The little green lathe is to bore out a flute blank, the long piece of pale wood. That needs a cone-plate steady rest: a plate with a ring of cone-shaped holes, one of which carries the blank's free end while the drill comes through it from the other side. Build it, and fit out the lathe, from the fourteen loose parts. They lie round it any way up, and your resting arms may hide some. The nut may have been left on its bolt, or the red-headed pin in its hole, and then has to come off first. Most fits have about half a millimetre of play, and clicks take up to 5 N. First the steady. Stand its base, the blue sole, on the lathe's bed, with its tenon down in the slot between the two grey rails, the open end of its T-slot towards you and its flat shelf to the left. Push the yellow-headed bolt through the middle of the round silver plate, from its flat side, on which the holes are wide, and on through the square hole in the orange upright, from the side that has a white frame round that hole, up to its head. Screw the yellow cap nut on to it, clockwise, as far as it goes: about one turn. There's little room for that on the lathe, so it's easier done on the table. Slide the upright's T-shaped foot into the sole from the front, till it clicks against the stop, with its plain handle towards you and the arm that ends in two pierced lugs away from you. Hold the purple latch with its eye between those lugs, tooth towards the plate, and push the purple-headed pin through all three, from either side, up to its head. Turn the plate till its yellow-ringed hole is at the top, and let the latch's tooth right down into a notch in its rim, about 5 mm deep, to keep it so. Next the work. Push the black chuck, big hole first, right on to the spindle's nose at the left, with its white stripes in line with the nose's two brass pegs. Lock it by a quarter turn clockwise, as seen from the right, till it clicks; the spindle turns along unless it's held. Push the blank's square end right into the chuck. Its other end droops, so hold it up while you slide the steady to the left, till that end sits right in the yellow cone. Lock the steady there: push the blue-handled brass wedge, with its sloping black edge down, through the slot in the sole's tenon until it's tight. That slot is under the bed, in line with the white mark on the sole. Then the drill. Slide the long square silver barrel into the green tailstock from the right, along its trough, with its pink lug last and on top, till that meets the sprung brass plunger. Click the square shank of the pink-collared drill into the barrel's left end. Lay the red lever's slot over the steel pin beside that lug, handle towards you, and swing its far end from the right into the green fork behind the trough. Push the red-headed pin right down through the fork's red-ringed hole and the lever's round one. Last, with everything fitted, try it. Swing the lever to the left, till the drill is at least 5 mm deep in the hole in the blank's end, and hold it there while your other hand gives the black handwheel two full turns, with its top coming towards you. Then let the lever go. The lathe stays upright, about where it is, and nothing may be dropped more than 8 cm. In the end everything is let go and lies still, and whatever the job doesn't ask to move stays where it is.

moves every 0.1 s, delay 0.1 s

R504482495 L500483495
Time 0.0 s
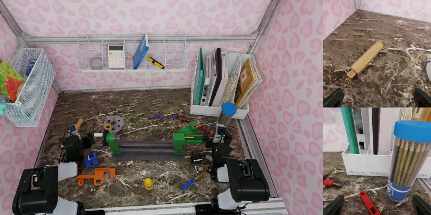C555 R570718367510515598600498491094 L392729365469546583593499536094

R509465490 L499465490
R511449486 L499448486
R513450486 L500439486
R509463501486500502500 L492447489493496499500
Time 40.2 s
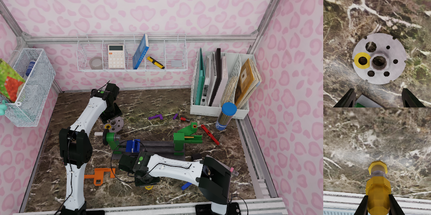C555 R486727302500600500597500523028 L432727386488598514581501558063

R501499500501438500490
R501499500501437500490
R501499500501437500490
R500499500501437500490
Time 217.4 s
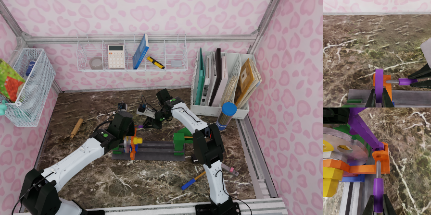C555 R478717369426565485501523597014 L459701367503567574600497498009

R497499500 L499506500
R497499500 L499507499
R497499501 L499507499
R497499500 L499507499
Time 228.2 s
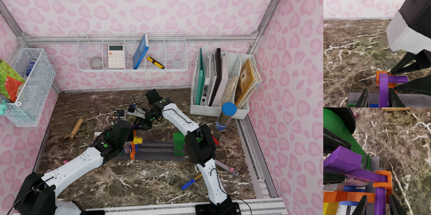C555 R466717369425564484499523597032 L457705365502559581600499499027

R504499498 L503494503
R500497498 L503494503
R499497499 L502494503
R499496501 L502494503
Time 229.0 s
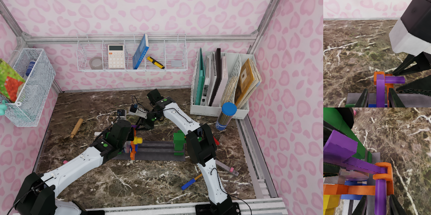C555 R468718368426565482500526596032 L458704365503559581600498498027

R499498501
hold
hold
hold
R508493502 L500493492
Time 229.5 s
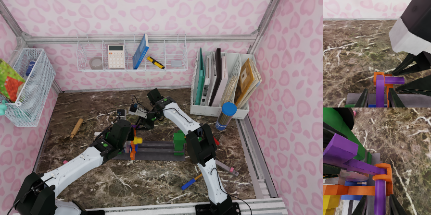C555 R468717369426565483500526597032 L458704366503559581600497498027

R515486503 L499488484
R521480503 L497483477
R525476503 L494479472
R532474499502499497500 L497475472501501506500
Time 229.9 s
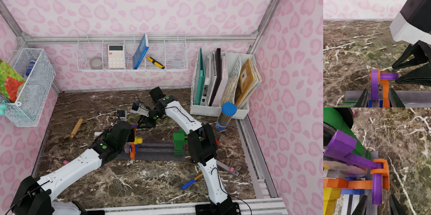C555 R472715371427566484501525597032 L460700362506558581600495496027

R537472494503499493500 L501474472501505510500
R539472491504499490500 L505472474502507513500
R543473490505499488505 L504473476503509515500
R546477488504500487505 L502474477503509518500
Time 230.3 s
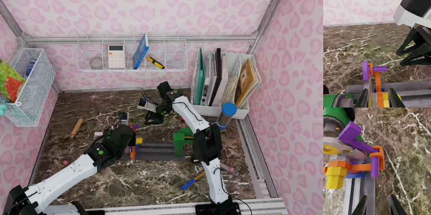C555 R482708372430570487503522598033 L464691354510556582599499489027

R546482488503500486500 L500477479503509519500
R547484487502501487506 L499479479503509520500
R547485487502501488506 L496481479503509520500
R547485486502501489500 L495482479503509520500
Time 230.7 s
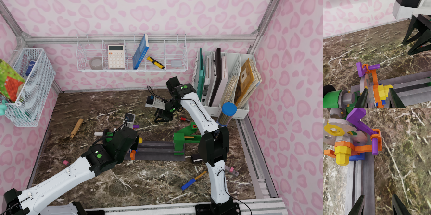C555 R495702372437577492507516598040 L469683349512555583597511478027

R547486484501501490506 L493484480503509520494
R547489481500501490506 L492485481503509520494
R545492480499500491500 L490487482503509520500
R546494479498500492506 L489489483503509521500
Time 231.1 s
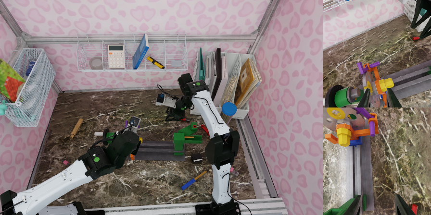C555 R509696371443582497511510599047 L471678343514555582591525468022

R546494478499501493506 L488491483503509521500
R544495477498501493500 L488492484503508521500
R543495475499501494507 L487494485503508521493
R542495474500500495506 L486495486503508521493
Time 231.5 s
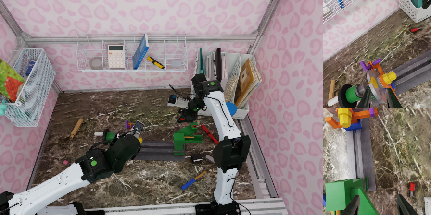C555 R523693368448585501514508599054 L471675338513556582583539460021

R541498472499500496500 L485497487503508521500
R540501471499500497506 L484499488503508521500
R539504470500499498506 L484500489503507521500
R537506469 L484500490502507521500
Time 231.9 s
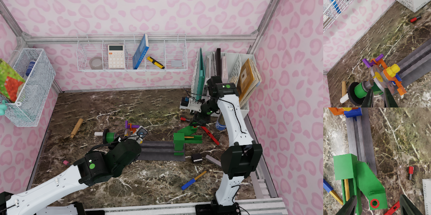C555 R537691363450586504518505598062 L470675334512557581571552453016

R534510469501498500500 L484503492502507521494
R531515467502497500500 L483505493502507521494
R527518467503497501500 L483506493502507521500
R522522471505495502500 L482510493501507522500
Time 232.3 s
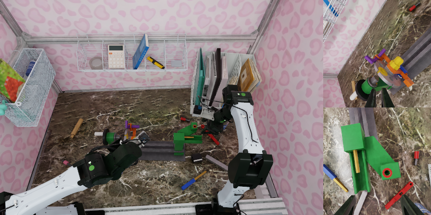C555 R550694354451587506519504598063 L468676332509559580558562448009

R517527474506493503500 L480514494500507523500
R513531475506492504500 L480517494500507523500
R507534477507490504500 L479521495499507524500
R503536479508489503500 L478523496499507524500
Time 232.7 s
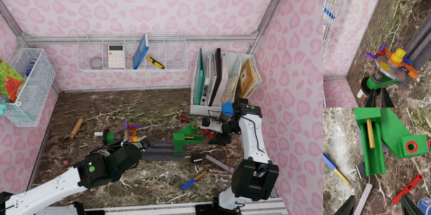C555 R557703346449586508516501599063 L466678331505560579544570444009

R500536481508488503500 L478523496499507523500
R497538483507487503500 L477525497498507523491
R494540484507486502500 L477526498498507523491
R492539484506485502500 L476526499498507522500
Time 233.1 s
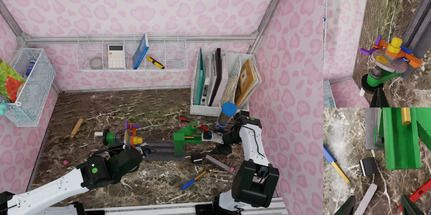C555 R559715340447584507506496600063 L463685330501563577526575439000

R490539488505485501500 L474533500497508523500
R488539493505485501500 L473537502496509524500
R490530496503488501500 L478529502496508519500
R491521496500492501500 L481532501495509517500
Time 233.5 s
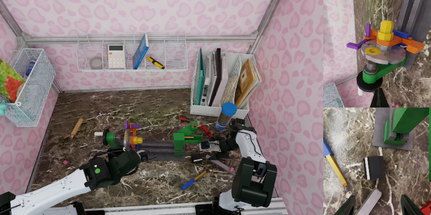C555 R557726337446584504493490599063 L457695330493566575507575434000

R494511496499496501500 L482535501495510516500
R494507493498497502500 L481538500494510516500
R494507490496498502500 L481540501494511515500
R494506489495498502500 L483540501494513513500
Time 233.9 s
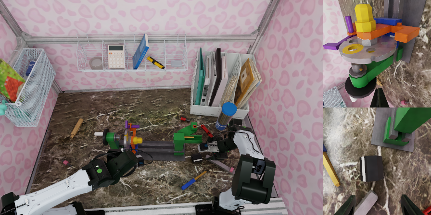C555 R557728339447584506488486598063 L452705331489569572491571430000

R494507488494499502500 L482543501493514513500
R494506489495499502500 L485544503495517512500
R495504491496499502500 L489545505496519510500
R497501495497500501500 L492539504497519508500
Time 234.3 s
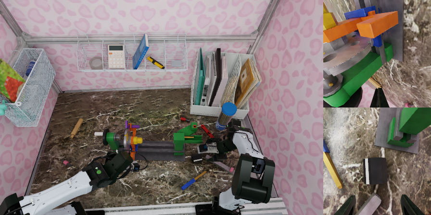C555 R556730337446584503487488598063 L445718331488572568475565428000

R498499497 L499531508501522505500
R499499498 L504524511505524503500
L505516509505520502500
L510508512508521502500
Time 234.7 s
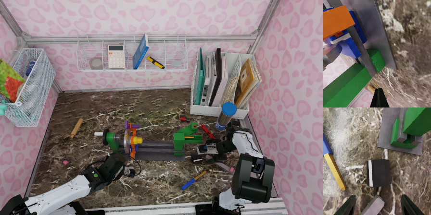C555 R555730336446584501487490599063 L442730333495572569459562433000

L513502514510522501500
L509502511509518501500
L508502509508515502500
L510499508507513501500
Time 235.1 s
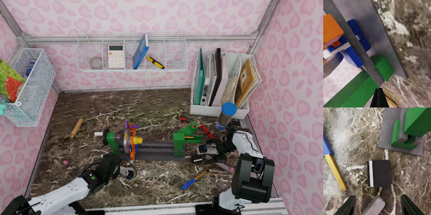C555 R555730336445584501487490599063 L444731337506566575449566445000

L508501508506511502500
L505505506505509503500
L504507505504509503500
L503507504504508503500
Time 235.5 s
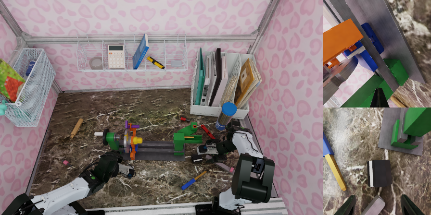C555 R555730336445584501487490599063 L447729341513560579444570456000

L501506502502506502500
L500506499501505502500
L499507497500504502500
L498509495499503502500
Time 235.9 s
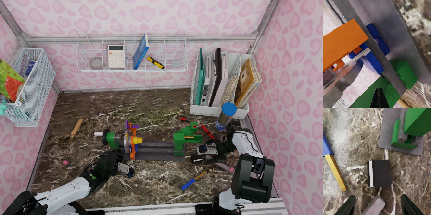C555 R555730336445584501487491599063 L449728343516557581442572461000

L497510495498502502500
L496511494497502502500
L496510495497501502500
L498506497
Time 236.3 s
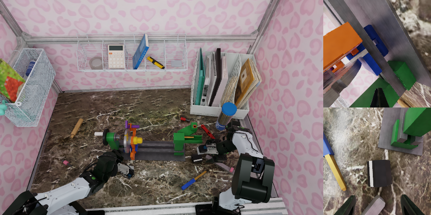C555 R555730336445584501487491599063 L448729343517557580441571462000

L499504498
L499503499
L499502499
L499502499
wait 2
R495507502 L500502501
R489515503 L500504503
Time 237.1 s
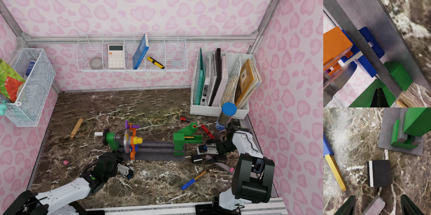C555 R555730336445584501487491599063 L448730342517558579440570461000

R485521503 L501504505
R483525502 L502502507
R485525503 L505499508503500498500
R487525505 L506497509504500498500
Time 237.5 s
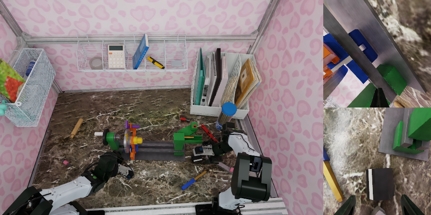C555 R551735335445584500486491599063 L447734342515561578439568459000

R489522505 L508495508504500498500
R490519505 L510493506503500498500
R493513504 L511491505503500498500
R496509503 L512490506504499497500
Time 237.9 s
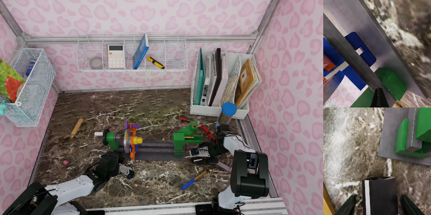C555 R548740336446584500487491599063 L448735343515561578439567459000

R498506502 L516489506504499497500
R498506500 L518488507504498497500
R498505499 L515486509504498496500
R498505498 L513486509504497496500
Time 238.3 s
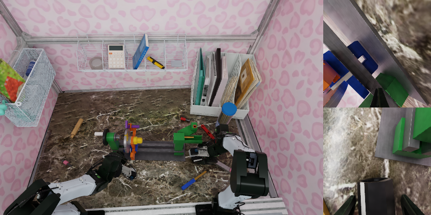C555 R547741337446584502488490599063 L451736342517562577437567460000

R498505498 L511488507504497497500
R498503498 L512489506504497497500
L514488506504497497500
L515487508504497496500
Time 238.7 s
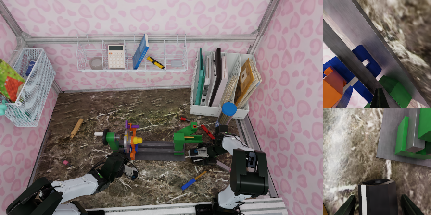C555 R547742336445584501487490599063 L453736342516562577437567460000

L516486508504498496500
L515485508504498495500
L513483509505498494500
L510484509505498495500
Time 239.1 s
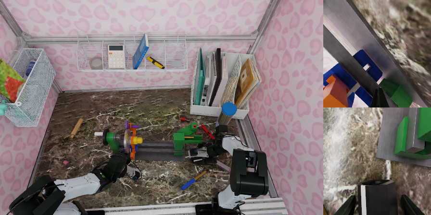C555 R547742337445584501487490599063 L455737342515562577437566459000

L509484509505498495500
L509485509505498495500
L509485509505498495500
L508485509505498496500
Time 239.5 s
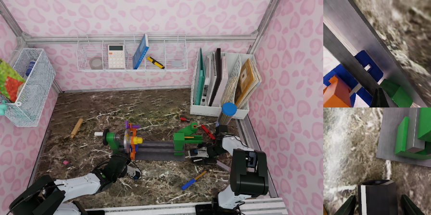C555 R547742336445584501487490599063 L456736342516562577437566459000

L507485509505498496500
L506486509505498496500
L506486509505499496500
L506486509505499496500
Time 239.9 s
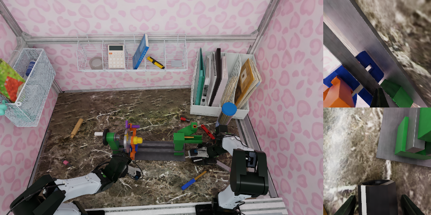C555 R547742336445584501487490599063 L456736342515563577438566458000

L506486509505499496500
L506487508505499496500
L506487508505500496500
L506488508504500496500
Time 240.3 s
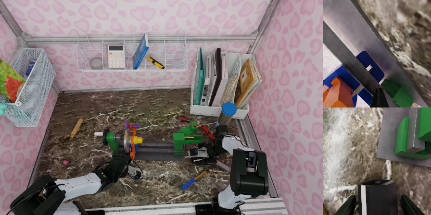C555 R547742336445584501487490599063 L456736342515562577438566458000

L505488507504500496500
L506489507504500496500
L505489507504500497500
L505489507504500497500
L505489507504500497500
L505489507504500497500
L505489507504500497500
L505489507504500497500
L505489507504500496500
R500500500500500501460 L505490505504500497500
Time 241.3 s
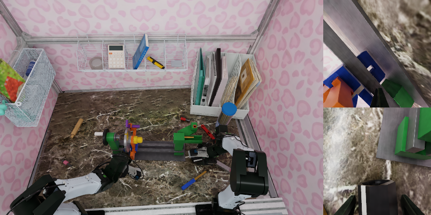C555 R547742336445584501487490599063 L456736342515562577438566458000

R500500500500500501460 L504492502503500498500
R500500500500500500460 L503493500503500498500
R500500500501500500460 L501495498502499498500
R500500500501500500460 L499497496501499499500
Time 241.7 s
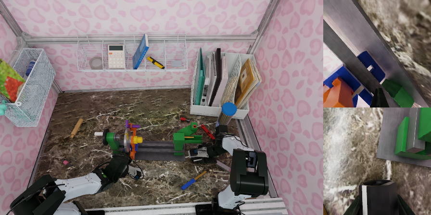C555 R547742336445584501487490599046 L456736342515562577438566458000

L498499494
L496501491500500500500
L495503489499500501500
L489500492500501497500
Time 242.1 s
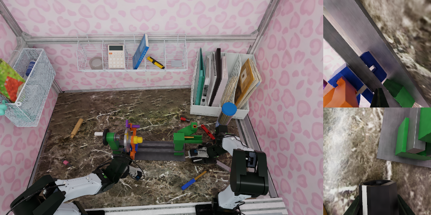C555 R546742336445584501487490599046 L457735342515561578439567459000

L482497494502502494500
L477494496504504490500
L474496498505505490500
L474499498504505491500
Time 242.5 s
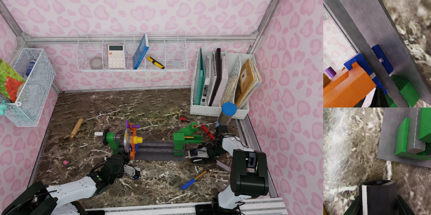C555 R546742336445584502487490599046 L455728343521552583447577465000

L479514487499510494500
L487531478492512500500
L494541478488511505500
L498545482487509507500
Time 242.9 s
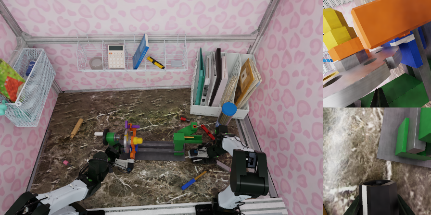C555 R546742336445584502487490599046 L450718348528535589459588478000

L497548485486507508500
L495550486485506509500
L494547487485505509500
L493544488486504509500
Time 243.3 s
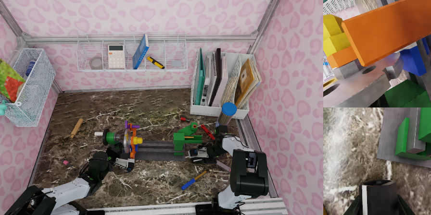C555 R546742336445584502487490599046 L451720350532535588459589480000

L492543490486503509500
L490543491486502509500
L488542489486501509500
L486540487487501509500
